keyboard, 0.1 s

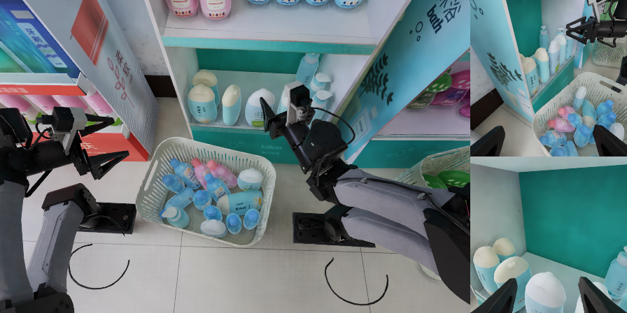R 99 512 374, -39 1 92, 92 -2 39, 67. L -263 497 257, 83 29 47, 49 1 -87, 91. Camera 905, 0 92 39, 100 0 0

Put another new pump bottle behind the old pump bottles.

R> a9 r2 s6 q4 l1 x1
